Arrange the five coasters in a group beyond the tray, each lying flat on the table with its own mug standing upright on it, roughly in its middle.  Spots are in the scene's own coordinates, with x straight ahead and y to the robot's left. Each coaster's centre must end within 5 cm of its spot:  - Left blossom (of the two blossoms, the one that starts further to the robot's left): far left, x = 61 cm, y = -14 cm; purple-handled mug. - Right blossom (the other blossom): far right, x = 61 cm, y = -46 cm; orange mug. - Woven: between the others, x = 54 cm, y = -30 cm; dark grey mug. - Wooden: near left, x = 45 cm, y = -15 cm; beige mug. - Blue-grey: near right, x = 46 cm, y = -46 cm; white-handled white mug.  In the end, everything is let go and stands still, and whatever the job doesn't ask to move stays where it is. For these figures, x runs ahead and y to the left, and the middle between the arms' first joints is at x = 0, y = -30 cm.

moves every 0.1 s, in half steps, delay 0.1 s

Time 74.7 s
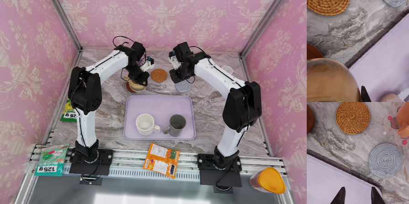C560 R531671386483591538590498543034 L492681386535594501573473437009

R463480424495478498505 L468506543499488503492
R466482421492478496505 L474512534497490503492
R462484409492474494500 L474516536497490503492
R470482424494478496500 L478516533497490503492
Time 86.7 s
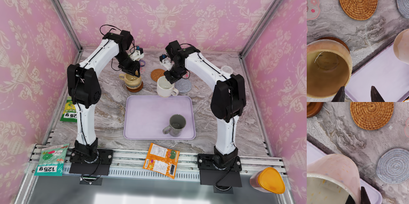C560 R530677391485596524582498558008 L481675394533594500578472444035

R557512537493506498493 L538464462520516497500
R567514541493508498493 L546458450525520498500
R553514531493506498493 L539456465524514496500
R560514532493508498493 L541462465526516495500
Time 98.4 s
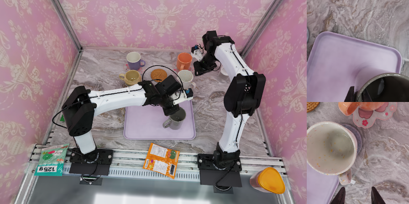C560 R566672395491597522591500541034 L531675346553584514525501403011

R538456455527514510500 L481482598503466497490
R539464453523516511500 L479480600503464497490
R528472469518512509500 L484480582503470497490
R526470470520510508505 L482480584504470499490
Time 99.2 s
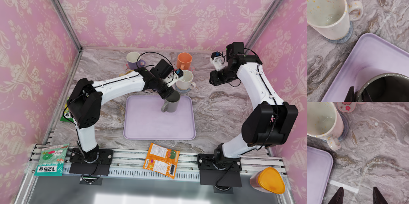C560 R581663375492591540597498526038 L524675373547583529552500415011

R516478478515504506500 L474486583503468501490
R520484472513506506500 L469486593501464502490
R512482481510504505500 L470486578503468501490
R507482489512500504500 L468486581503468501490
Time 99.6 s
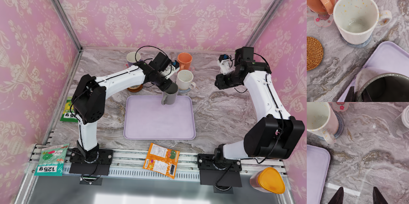C560 R585661370493589544598498520038 L521675385543583535563500422011

R502484493510498503500 L468486581501466502490
R503490490508500504500 L470486593501464502490
R501490496508498504500 L463488602503460501490
R496490501508498504500 L457490602503460503490
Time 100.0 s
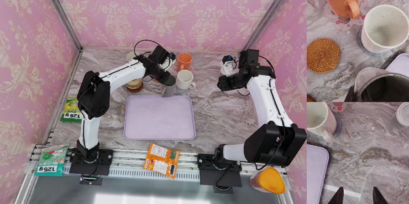C560 R586660368493588547598498519038 L518675397539583541572500431011

R495490504505496502500 L457492591501462504490
R494492506505496502500 L459492590501462504490
R494492506505496502500 L459490590501460502490
R494492506505496502500 L461490583501462502490
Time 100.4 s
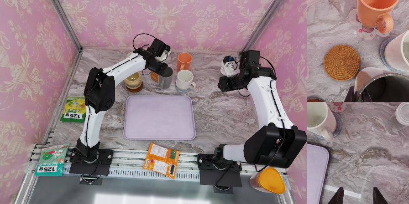C560 R586660368492588547598499519038 L515676409533583545581500441011

R496492506 L459494578501464504490
R498492505 L458500569499466504490
R499494503 L461502560499470504490
R501494502 L465502546499474504490
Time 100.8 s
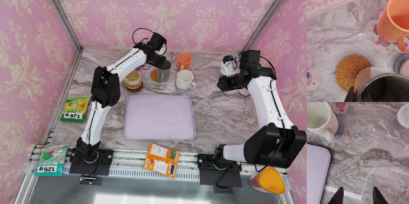C560 R586660369490587548598499521038 L512677422527583550588500453011

R501496502 L467506533499480504490
L472506524499484504490
L476506523501486504490
L478504522503486503490
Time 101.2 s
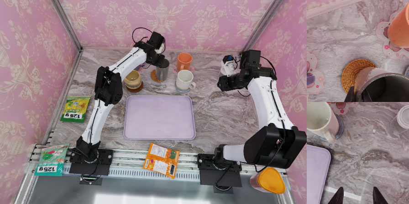C560 R586659369490587548598499521038 L510680425524584549590500457011

L480500522503486503490
L480498522505488502490
L481500524505488502490
L481502524507488502490
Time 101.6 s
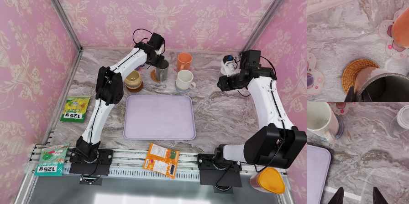C560 R586659369490587549598499521038 L509682426523584549591500458011

L482502521507490502490
L482502521505490502490
L481504517503490503490
L480504515503490503490
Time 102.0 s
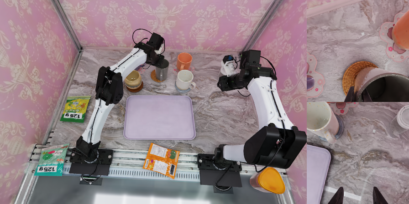C560 R586659369490587549598499521038 L509682427523584550591500458011

L482504515503490503490
L482504515503490503490
L483504512503490503490
L486504509501492504490
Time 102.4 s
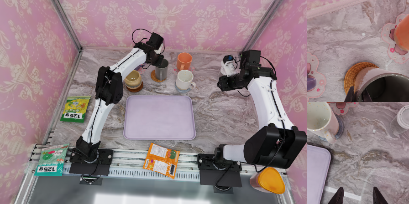C560 R586659369490587549598499521038 L508682428522583551592500460011

L491504505501496504490
L494504502
L494504502
L494504502
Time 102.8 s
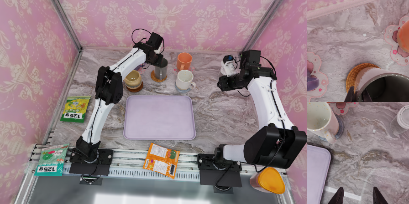C560 R586659369490587549598499521038 L507682429521583552593501462011

L496504501
L496504501
L496504501
L496504499
L496504499
L496504499
L496504499
L497504499
L497502499499500503525
L497500499499500503525
L499500498498500501520
L506500492
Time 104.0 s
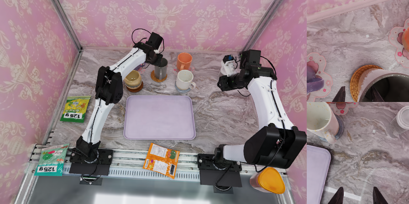C560 R586659369490587549598499521038 L506682430518582554593504464034

L509484482494504496500
L510470473494506496500
L506440462494506494500
L501408449494506494500
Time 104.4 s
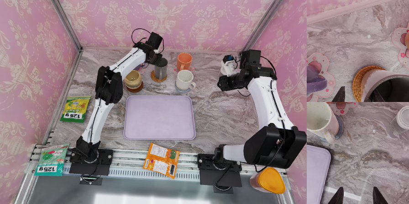C560 R586659369490587549598499521038 L505682430516582554594505465034

L488380434494506494500
L473360422496506493500
L457380418497506492500
L439420415494506494500
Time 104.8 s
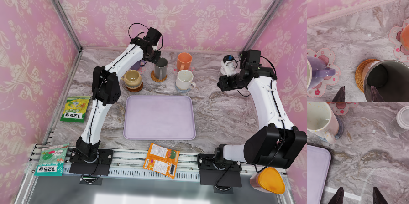C560 R586659369490587549598499521038 L502670425516582555594505465034

L427466417488504496500
L453484442490506495500
L462484445493508492500
L465476440494510489500
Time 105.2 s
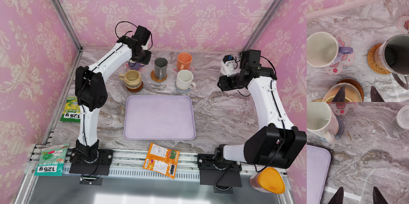C560 R586659369491587549598499521038 L488666417511584553594507468034

L452470428494510487500
L465460442497508486500
L466460444499508485500
L467470440498510488500
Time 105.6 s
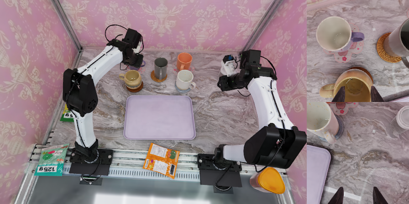C560 R586659369491587549598499521038 L478665411510585552595507469034

L452482428492510490500
L467478440494510489500
L467474441495510487505
L467478435494512487505
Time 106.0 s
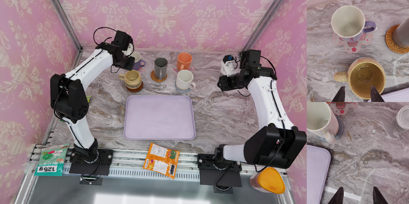C560 R586659369491587549598499521038 L467663405509585552595508470036

L453484425492512488500
L468484437492510490500
L469484435492512490500
L467490429490512489500
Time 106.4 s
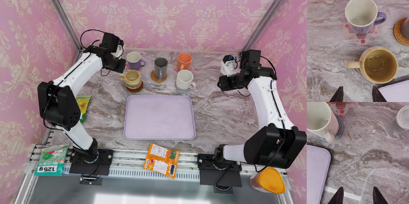C560 R586659369491587549598499521038 L458662400509585552596508471039

L452496417488512489500
L467494429490510489500
L473492429490512489500
L475494428490514489500
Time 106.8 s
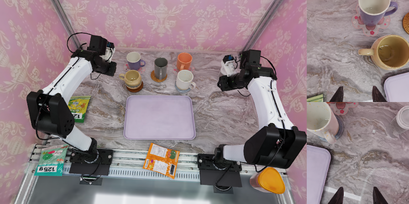C560 R586659369491587549598499521038 L447660393508585551596508472039

L467500423488512489500
L479498431488512489500
L493498437489514487500
L501500442489514487500
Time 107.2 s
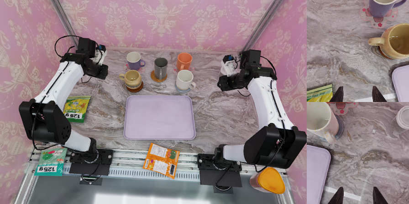C560 R586659369491587549598499521038 L438660388507586550596508473039

L501504442489514487500
L506500445491512486500
L512500449491512486500
L518500454491512486500
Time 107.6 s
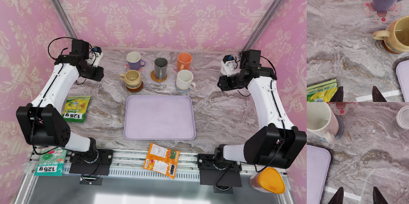C560 R586659369491587549598499521038 L434660385506587549596508473039

L517500456491512486500
L516500454490512484500
L516500454492510484500
L519500456492510484500
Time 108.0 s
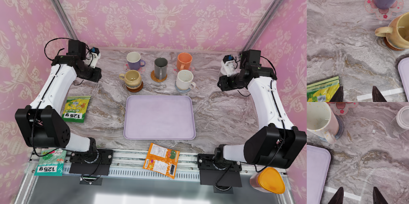C560 R586659369491587549598499521038 L431660383506587548596508472039

L526500459493512486500
L529500462493512486500
L532500464493510486500
L533500466492510484500
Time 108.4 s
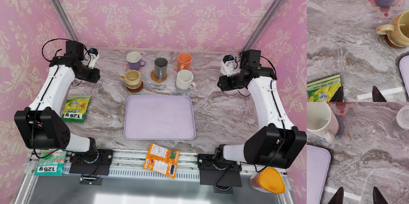C560 R586659369491587549598499521038 L430660383506588548596508472039

L533500466492510484500
L531500466494510483500
L528500471495508487500
L523500480496506489500
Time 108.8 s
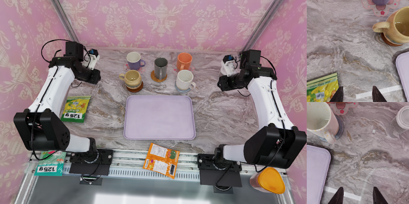C560 R586659369491587549598499521038 L432660379511588546595504470039

L516500490497504492500
L509502497
L504502501
hold
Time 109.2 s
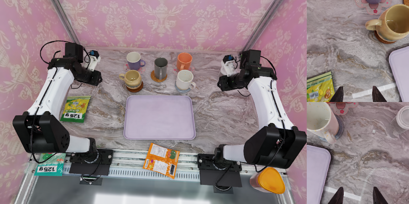C560 R586659369491587549598499521038 L434660378514588545595501468039

hold
hold
hold
hold
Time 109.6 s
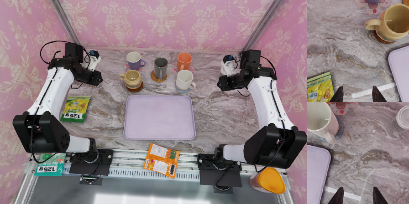C560 R586659369491587549598499521038 L434660378515588545595501468039

hold
hold
hold
hold
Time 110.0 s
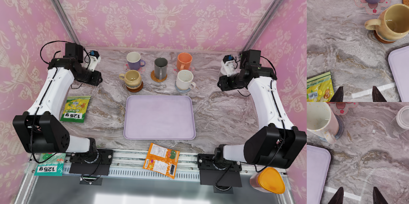C560 R586659369491587549598499521038 L434660378515588545595501468039

hold
hold
hold
hold
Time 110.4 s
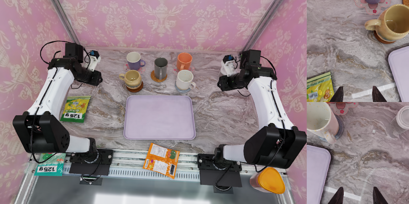C560 R586659369491587549598499521038 L434660378515588545595501468039

done
